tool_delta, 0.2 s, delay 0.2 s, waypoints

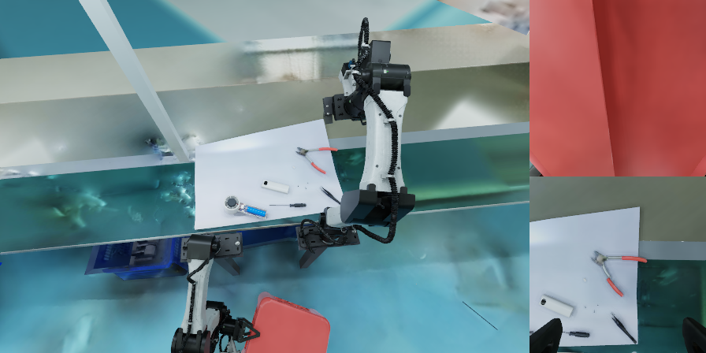R 215 530 486, -6 88 46, 99 1 11, 94. L -50 1118 -96, 98 10 -18, -9 99 6, 84. Camera 1510, -1 88 47, 100 2 0

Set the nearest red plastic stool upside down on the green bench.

R500500500 L507450497500500500459
